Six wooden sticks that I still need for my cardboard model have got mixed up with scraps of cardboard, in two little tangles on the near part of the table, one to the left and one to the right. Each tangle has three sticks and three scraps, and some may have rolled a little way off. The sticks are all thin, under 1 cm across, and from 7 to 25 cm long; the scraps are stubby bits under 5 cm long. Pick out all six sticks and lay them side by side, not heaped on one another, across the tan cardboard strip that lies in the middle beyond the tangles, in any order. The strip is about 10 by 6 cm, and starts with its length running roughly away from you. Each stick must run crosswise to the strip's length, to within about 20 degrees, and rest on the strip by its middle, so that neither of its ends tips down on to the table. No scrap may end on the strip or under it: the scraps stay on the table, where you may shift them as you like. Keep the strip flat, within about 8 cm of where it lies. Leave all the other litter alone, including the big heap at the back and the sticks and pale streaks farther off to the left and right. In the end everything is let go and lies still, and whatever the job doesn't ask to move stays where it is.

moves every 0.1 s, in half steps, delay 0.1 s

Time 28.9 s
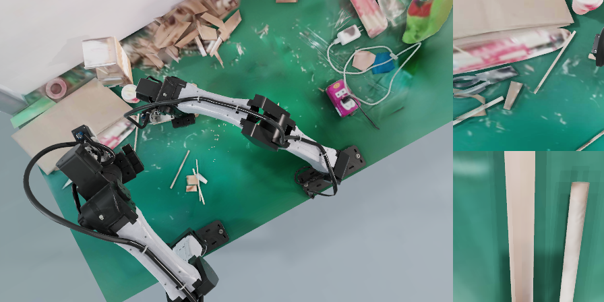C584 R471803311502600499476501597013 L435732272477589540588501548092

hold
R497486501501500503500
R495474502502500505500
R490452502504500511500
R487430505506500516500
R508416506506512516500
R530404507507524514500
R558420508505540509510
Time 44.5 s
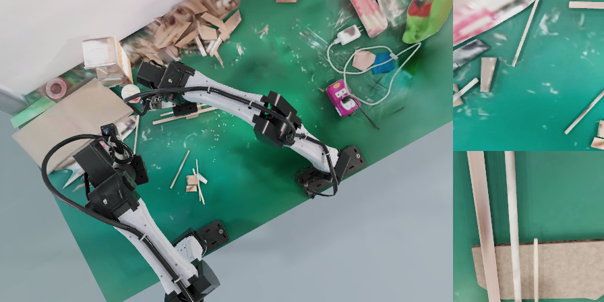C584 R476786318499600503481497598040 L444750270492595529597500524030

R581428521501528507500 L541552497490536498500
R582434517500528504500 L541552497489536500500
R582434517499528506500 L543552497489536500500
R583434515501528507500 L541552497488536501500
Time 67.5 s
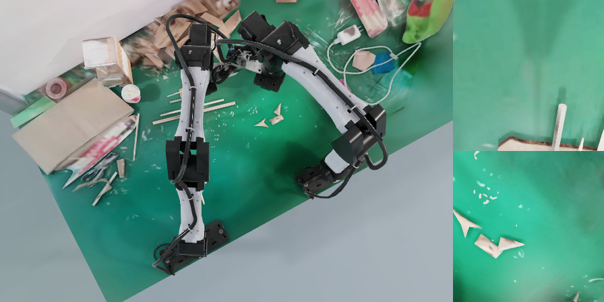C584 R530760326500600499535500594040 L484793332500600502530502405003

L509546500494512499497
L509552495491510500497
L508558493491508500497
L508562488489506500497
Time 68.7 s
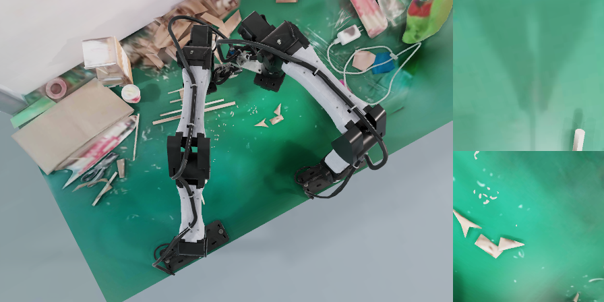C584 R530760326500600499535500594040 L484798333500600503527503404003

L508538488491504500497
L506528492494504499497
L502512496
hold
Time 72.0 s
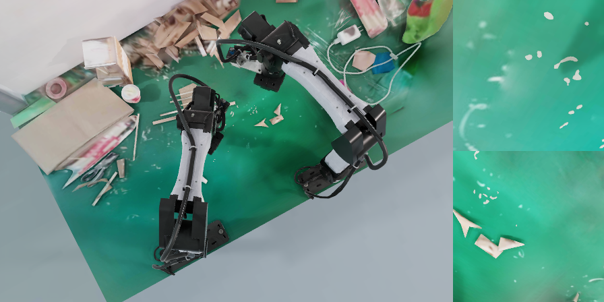C584 R530760326500600499535500594040 L485792287499600497587500451029

L495484423505438502500
L495486423505438502500
L496488421505438502500
L496488417504438502500
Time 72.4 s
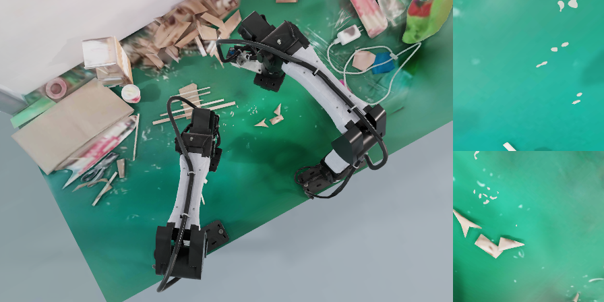C584 R530760326500600499535500594040 L484791274499600498598501478029

L496490417504438502500
L496492446504454502500
L497494453504458502500
L498496451502460501500
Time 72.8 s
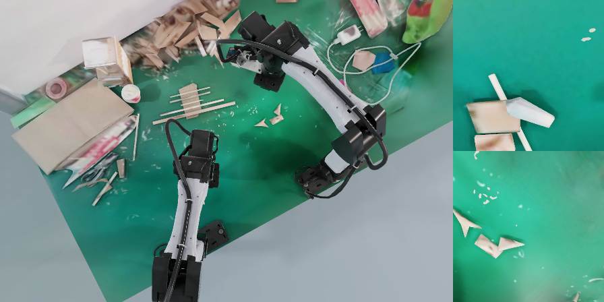C584 R530760326500600499535500594040 L484790263499600497600501501029

L498494446503460499500
L499494464504470500500
L499502473504476500500
L498508475502478501500
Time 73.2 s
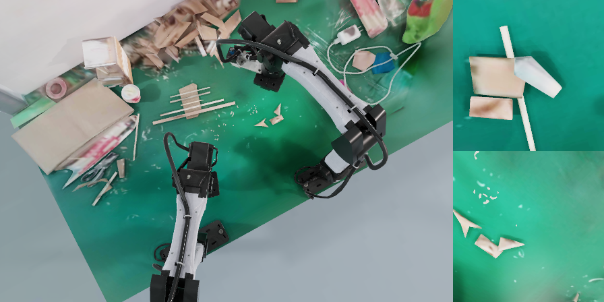C584 R530760326500600499535500594040 L483790256499600498599501516029

L500510476502480501500
L500508480502482501500
L500508485504484500500
L499506487504486500500
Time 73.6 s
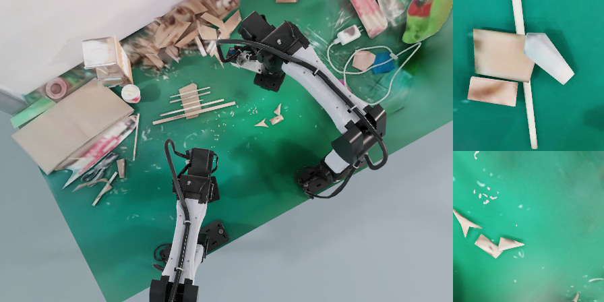C584 R530760326500600499535500594040 L483792252499600496597502523029

L499506487504486500500
L500506489504488500500
L501504494504490500500
L501500498504492500500
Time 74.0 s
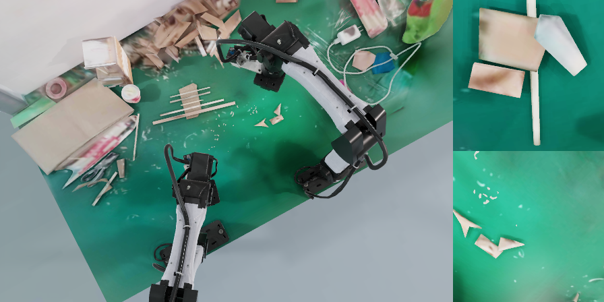C584 R530760326500600499535500594040 L483794250500600496596501527029

L500498500504494500500
L499498502504496500500
L498528505505496502492
L494558508505494502492
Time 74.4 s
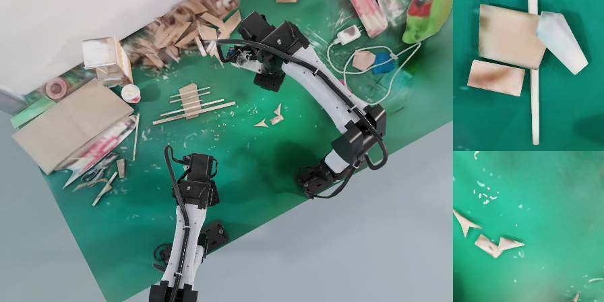C584 R530760326500600499535500594040 L483795251500600498596500528026

L492550499501494503495
L493540490495496502500
L495536498
L495536498
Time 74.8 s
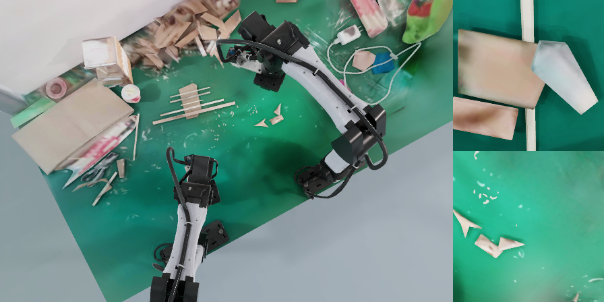C584 R530760326500600499535500594040 L484803252501600500596499529021

L494532493
L494518495
L494518495
L494518495498496504479
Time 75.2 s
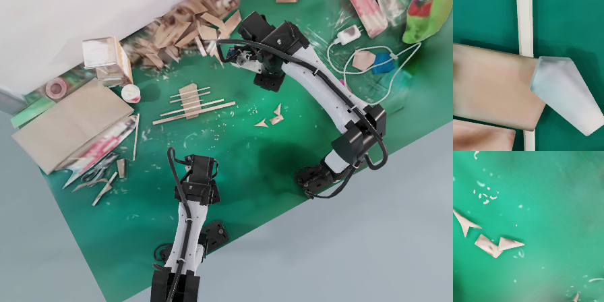C584 R530760326500600499535500594040 L484804251501600499596500529021

L494518495498496504479
L500500500500500500495
L500500500
hold
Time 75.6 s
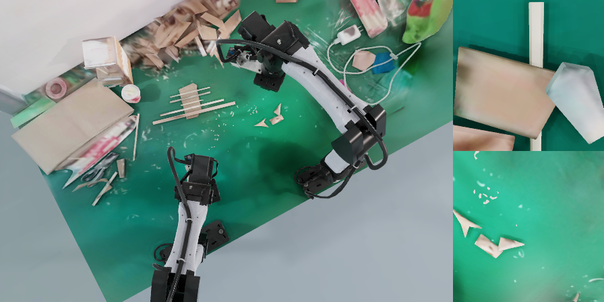C584 R530760326500600499535500594040 L483804252500600501596500529004

hold
L500492500
L499484502
L500468504
L500452509
L502434516506500501497
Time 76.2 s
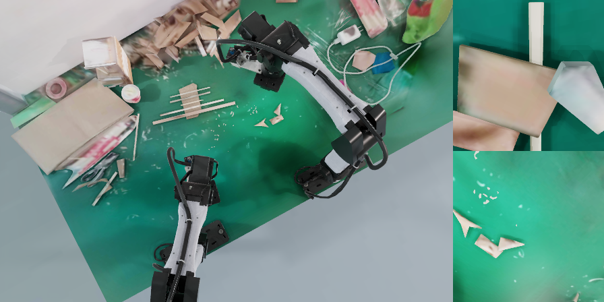C584 R530760326500600499535500594040 L483802250500600496596501529004

L503426519509500500497
L502446521509500500497
L502468521509500500497
L502482516507500499497
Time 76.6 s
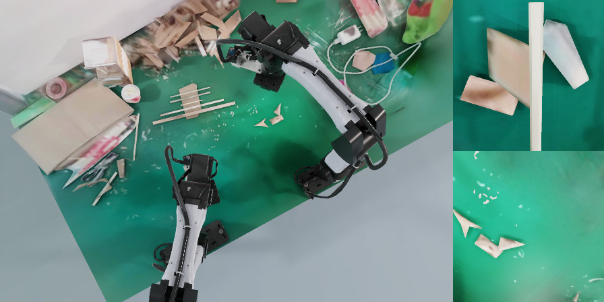C584 R530760326500600499535500594040 L483795251500600498596501529004

L501484513506500501497
L501484513506500501497
L501484513506500501497
L501486512
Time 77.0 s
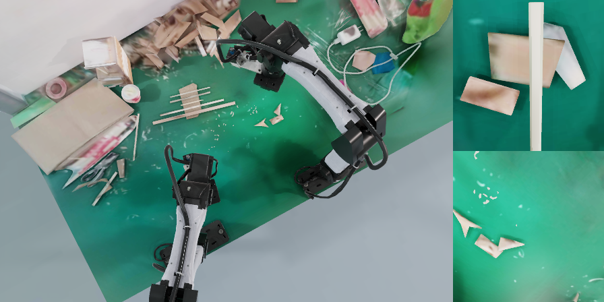C584 R530760326500600499535500594040 L483794251500600499596500529004

L501490507
L498496504
hold
hold
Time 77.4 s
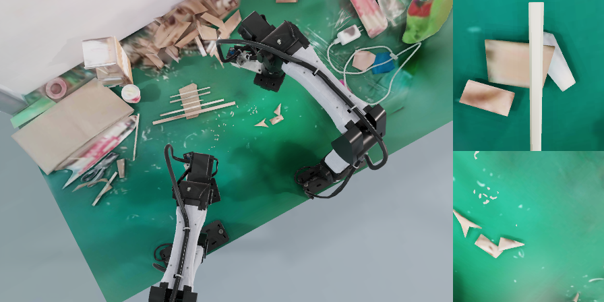C584 R530760326500600499535500594040 L484793252500600501596499528004

hold
L495500522500512500497
L488500545500526500497
L484502565498540499497
L482504575498550499497
L480504579498556499497
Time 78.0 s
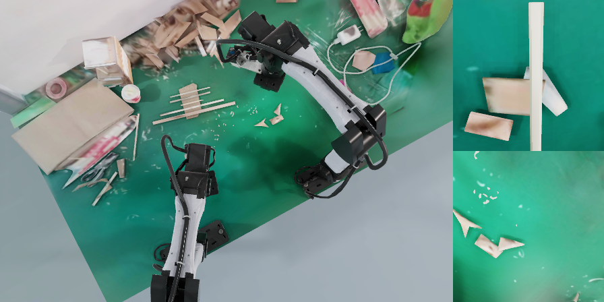C584 R530760326500600499535500594040 L482792261500600500599500516004

L480506579500560500497
L479508581500562500497
L480508579498562499497
L479508581498562499497
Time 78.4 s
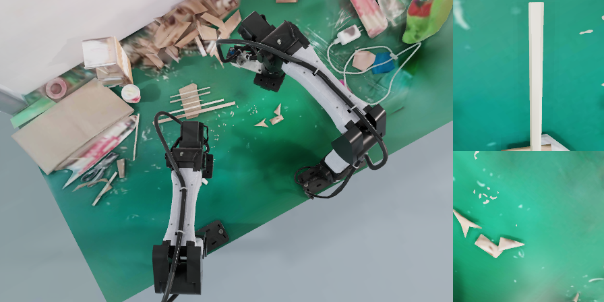C584 R530760326500600499535500594040 L479792274500600500599500488004

L479508581498560499497
L479510581498560499497
L480510579498560499497
L479512576498560499497
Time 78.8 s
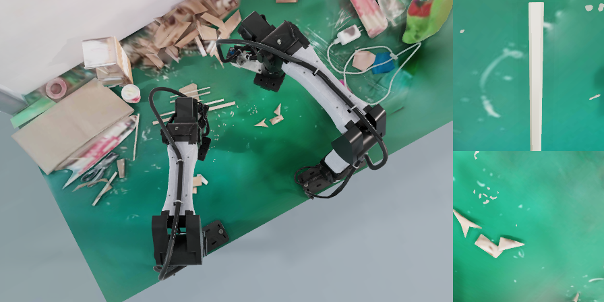C584 R530760326500600499535500594040 L477792289500600501592500461004

L478512573496560498497
L476514573496560498497
L478516573495560498497
L478516573495560498497
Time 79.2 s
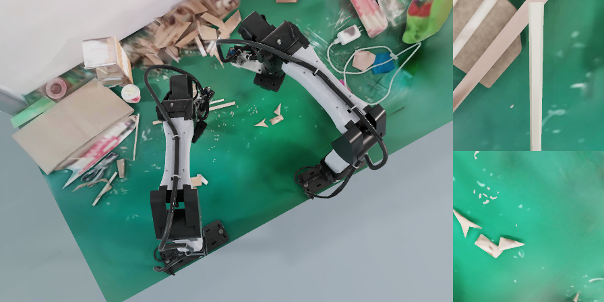C584 R530760326500600499535500594040 L474791303500600501578501437004

L477516575496560498497
L477518575496560498497
L478518573496560498497
L478520573495558498497
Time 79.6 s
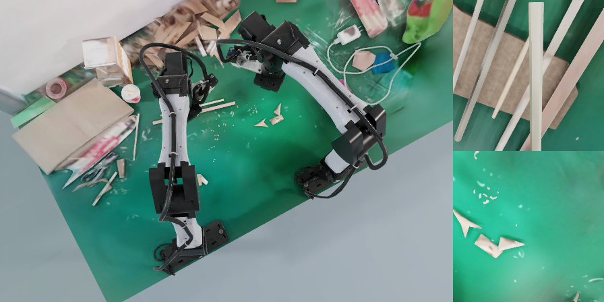C584 R530760326500600499535500594040 L471791317500600501557501418004

L476522573495558498497
L480524550497542497497
L483536538497538497497
L484542530495532498497
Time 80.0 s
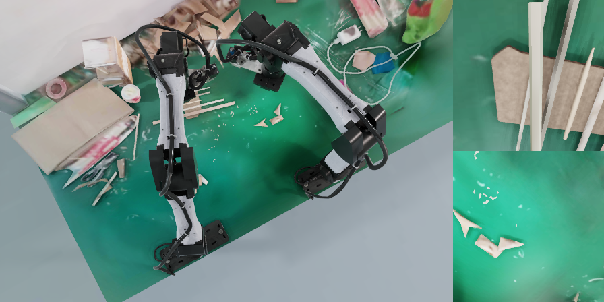C584 R530760326500600499535500594040 L469791327500600502537502407004

L485548533495530498497
L487546518493522497497
L489546506493514497497
L489544500495508498497
